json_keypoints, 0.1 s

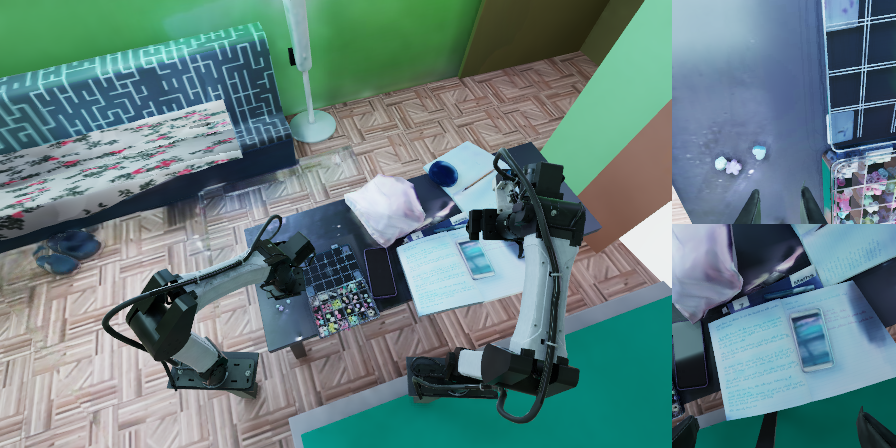R 277 -349 310, 47 1 -88, 2 -100 0, 92. L 204 125 60, 5 -7 -100, 23 -97 8, 21. Camera -142 -20 993, 52 2 -85, 3 -100 -1
{"right": {"points": [221.1, -350.2, 416.3, 276.4, -293.0, 310.5, 278.5, -404.7, 310.2]}, "left": {"points": [197.1, 133.1, 179.9, 208.5, 104.9, 62.0, 198.9, 144.9, 58.7]}}

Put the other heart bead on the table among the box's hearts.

{"right": {"points": [221.2, -350.0, 416.5, 276.5, -292.8, 310.7, 278.6, -404.6, 310.5]}, "left": {"points": [196.9, 140.4, 157.5, 203.9, 118.2, 38.0, 194.3, 157.8, 37.1]}}
